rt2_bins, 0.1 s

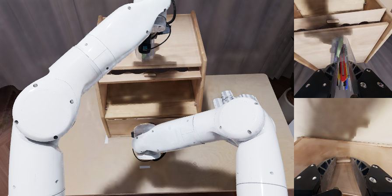R 494 1 97, 61 -9 -79, -3 99 -14, 40. L 636 22 471, 59 10 -80, 1 99 13, 20. Camera 9 -3 983, 58 2 -81, 0 -100 -3

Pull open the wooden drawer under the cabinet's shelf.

0 122 128 128 128 129 128 190 122 130 135 128 126 127 198
